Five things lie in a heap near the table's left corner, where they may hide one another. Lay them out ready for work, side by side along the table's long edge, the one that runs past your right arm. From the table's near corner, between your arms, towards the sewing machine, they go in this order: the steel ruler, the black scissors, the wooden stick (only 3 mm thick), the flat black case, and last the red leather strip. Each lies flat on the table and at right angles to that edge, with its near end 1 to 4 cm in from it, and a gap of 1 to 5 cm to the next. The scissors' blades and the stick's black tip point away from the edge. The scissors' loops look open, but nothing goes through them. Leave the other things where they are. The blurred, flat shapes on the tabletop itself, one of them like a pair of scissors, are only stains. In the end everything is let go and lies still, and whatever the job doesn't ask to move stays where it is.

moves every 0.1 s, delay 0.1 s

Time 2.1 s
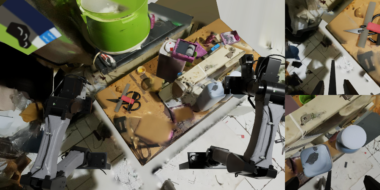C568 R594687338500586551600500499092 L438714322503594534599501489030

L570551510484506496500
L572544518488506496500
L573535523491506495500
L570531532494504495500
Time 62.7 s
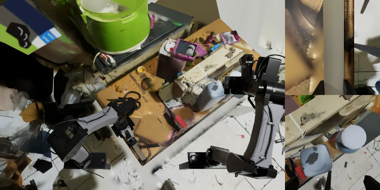C568 R594687338500586551600500499092 L480762298520594474419501442039

L489504498499499507500
L489504498499499507500
L489504498499499507500
L485487498499499508500
L482469497499499509500
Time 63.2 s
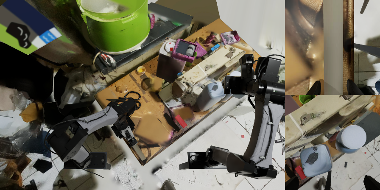C568 R594687338500586551600500499092 L480762298520594473419501442040

L477457513500493514509
L474450530503487519509
L468460555510471528505
L461473570514457537500
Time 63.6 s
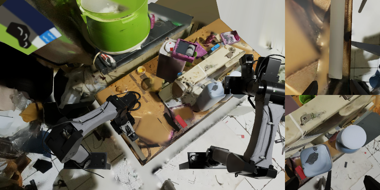C568 R594687338500586551600500499092 L479748306515597479425497434048

L459488577518448540500
L460494581523444539500
L463498578526447534500
L467499578529450530500
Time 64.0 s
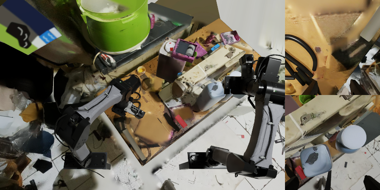C568 R594687338500586551600500499092 L474746331491600498467495406048

L474508564523464522500
L480514552518476515500
L480516530510488510500
L482514519506495508500
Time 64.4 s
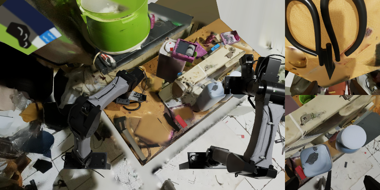C568 R594687338500586551600500499092 L470750343476597505493504400048

L486510513504498505500
L489510509503499505500
L489509509503499505500
L490507509503499505500
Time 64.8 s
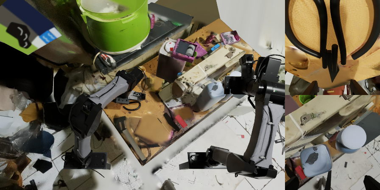C568 R594687338500586551600500499092 L469752344476597507495506400048

L490506509503499505500
L489505508502499505500
L489505508502499505500
L489505508502499506500
L489505507502499506500
L489505508502499506500
L489505508502499505500
L489505508502499505500
L489505508502499505500
L489505508502499505500
L489505508502499505500
L490504507502499505500
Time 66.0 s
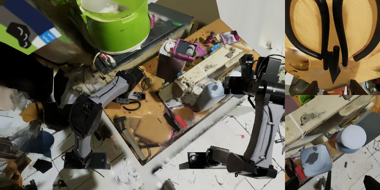C568 R594687338500586551600500499092 L469753345476597507495506400048

L492502505502499504500
L495500503502500503500
L497499502
L497499501
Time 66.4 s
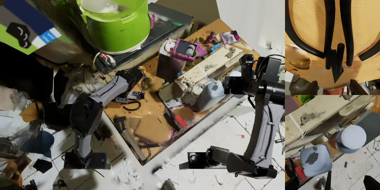C568 R594687338500586551600500499092 L468754346473596508496507400048

L498499501
L498500501
L498499501
L498499501
L498499501
L498500501
L498499501
L498507498498500501500
L498515496494500501500
L496520495493500502500
L495522494492500503500
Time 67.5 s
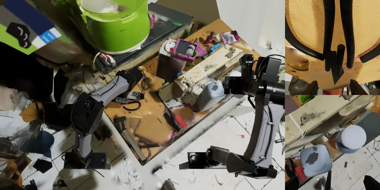C568 R594687338500586551600500499092 L467756346472596506496505400048

L497517495494500502500
L498514496495500501500
L499510496496500501500
L499509496496500501500
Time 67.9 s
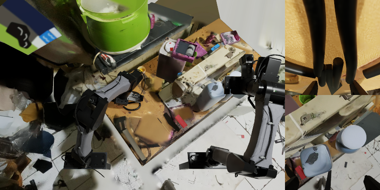C568 R594687338500586551600500499092 L465762345468595501496500400048

L500507496496500500500
L500508495496500501500
L500508496496501501500
L500508496496500501500
L500508496496500501500
L500507496496500501500
L500508496496501501500
L500508496496500501500
L500508496496500501500
L500507496496500500500
L500507496496500500460
L500508496496501501460
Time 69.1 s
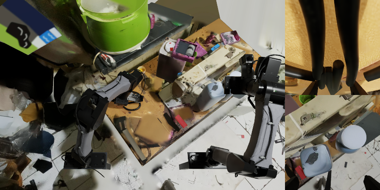C568 R594687338500586551600500499092 L465762345468595499497498400029

L501508497497501500472
L501508498498500500484
L501508498497500500484
L501508498497500500484
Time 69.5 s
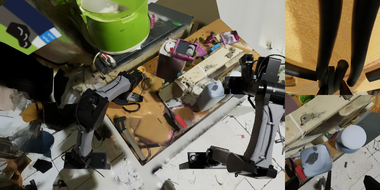C568 R594687338500586551600500499092 L465762345467595499497498400018

L501487494
L501467491
L515454482499505498490
L530442473501510496490
L547449460504523493490
L560458450505534490490
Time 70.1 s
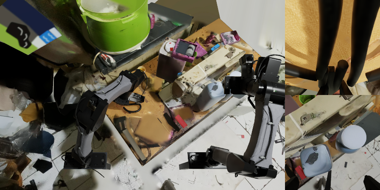C568 R594687338500586551600500499092 L471754341468595503488499401018

L560470445506541492490
L556480447507543495490
L557487451509542496490
L558489453510541495490
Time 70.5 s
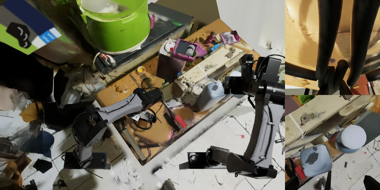C568 R594687338500586551600500499092 L488750324475596516451502413018

L547499461508531497490
L535509470506521499490
L520508484504510499490
L509509493503503500490
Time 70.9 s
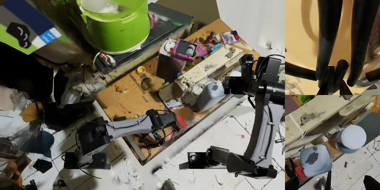C568 R594687338500586551600500499092 L503753309484595527425506434018

L504506497502501499490
L504503498501501497490
L504500500501500497490
L505498499501500497490
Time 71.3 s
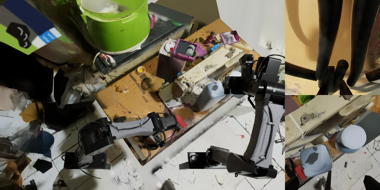C568 R594687338500586551600500499092 L503756308483595527425505434018

L505496499501500497490
L505496498
L504495498
L503495498
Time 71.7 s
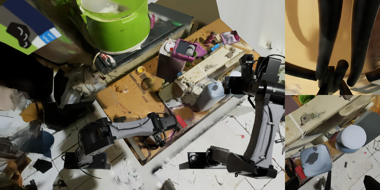C568 R594687338500586551600500499092 L503757309484595528425506434018

L503495499
L503495498
L503495498
L503495498
L503495498
L503495498
L503495498
L503495499
L503496499
L503496499
L503496499
L503496499
L503496499
L503496499
L503496499
L502496499
L502496500
L502496501
L502496501
L501502501499500499490
L501508502497499500490
L500511502496499501490
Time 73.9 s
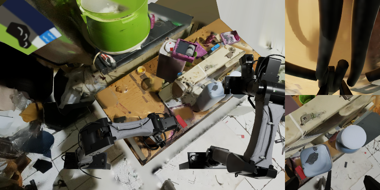C568 R594687338500586551600500499092 L504757308484595528425507434018

L497515502496499503490
L497517500496500504490
L496518500495500505490
L495518500495500505490
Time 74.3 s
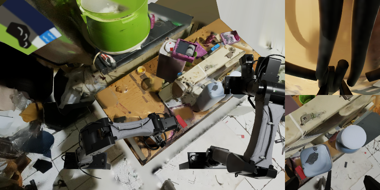C568 R594687338500586551600500499092 L504758308484595528425506434018

L495516500496500505490
L496514500496500504490
L496513500496500504490
L496512501496500503517
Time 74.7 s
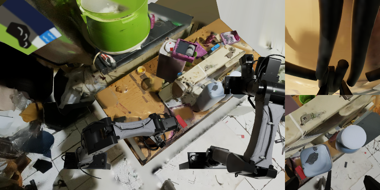C568 R594687338500586551600500499092 L503760308482595527425504434018

L496511501496500503517
L496510501496500503514
L496510500496500503500
L496510500496500503500
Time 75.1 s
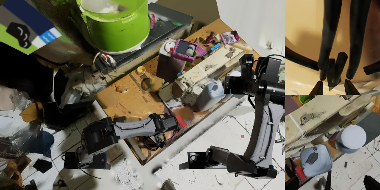C568 R594687338500586551600500499092 L503760308482595527425504434033

L496510501496500503500
L490489501496501504500
L485468501496502506500
L472448509497504506540
L461432517498505506540
L441436526498506507540
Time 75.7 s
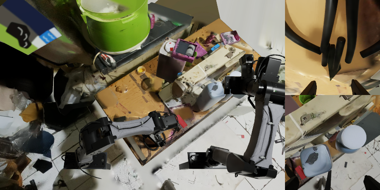C568 R594687338500586551600500499092 L502752310482595527424504435062

L429447530497506509520
L424461532497506510510
L423471531497505510500
L438487524496503509500
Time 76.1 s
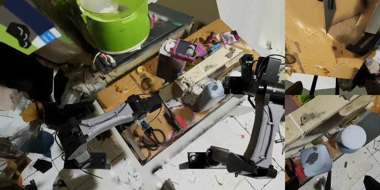C568 R594687338500586551600500499092 L485733321485595528425508434092

L454499518495500508500
L472506507495502508500
L482507500495503507500
L488507497496503506500
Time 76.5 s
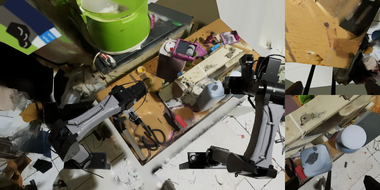C568 R594687338500586551600500499092 L474730328483595528426506433092

L489506497496502506500
L489505498496502505500
L489505498496502505500
L489505498496501505500
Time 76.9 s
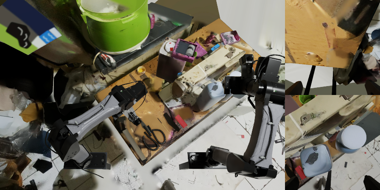C568 R594687338500586551600500499092 L474730328482595527426505433092

L489505498497501505500
L490505498497501505500
L489505498497501505500
L489505498497501505500
L489505498497501505500
L490505498497501505500
L490504498497501505500
L490504498497501505500
L491503498497501504500
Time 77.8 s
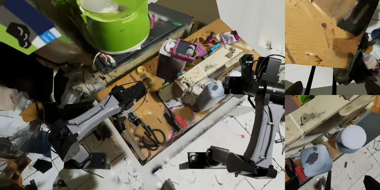C568 R594687338500586551600500499092 L473731328482595527425505434092

L491504499497501504500
L491503498497500504500
L491504498497500504500
L491503498497500504500
L491504498497500504500
L491503498497500504500
L491504498497500504500
L491503498497500504500
L492503498497501504500
L492503498497501504500
L492503498497500504500
L492504498497500504500
L492503498497500504500
L492503498497500504500
L492503498497500504500
L492503498497500504500
L492504498497500504500
L492503498497501504500
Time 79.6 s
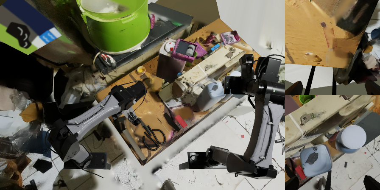C568 R594687338500586551600500499092 L473731328482595527425504434092

L494503498498501504500
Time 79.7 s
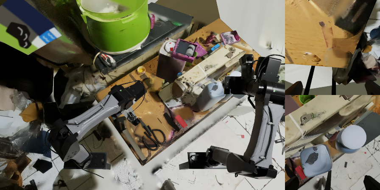C568 R594687338500586551600500499092 L472731328481595526425503434092

done
